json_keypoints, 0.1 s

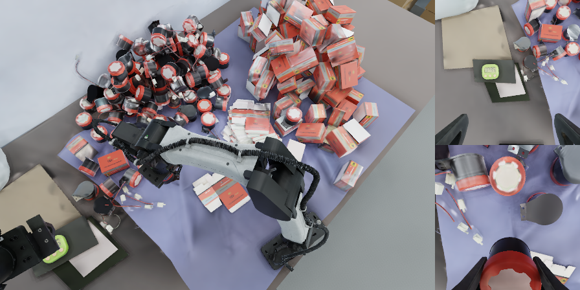R 345 -1 109, 15 6 -99, 35 -94 -1, 50. L 278 279 299, 46 1 -89, 0 -100 -2, 94. Camera 54 0 800, 37 -23 -90, -53 -85 0
{"right": {"points": [327.9, -8.9, 227.8, 333.3, 31.2, 109.6, 357.3, -34.1, 109.1]}, "left": {"points": [223.3, 277.6, 405.8, 278.4, 222.3, 298.3, 278.4, 336.2, 300.0]}}

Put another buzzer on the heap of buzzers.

{"right": {"points": [335.5, 25.7, 209.3, 346.0, 63.1, 91.4, 368.6, 3.3, 91.8]}, "left": {"points": [223.2, 277.6, 405.9, 278.3, 222.1, 298.4, 278.4, 336.1, 300.1]}}
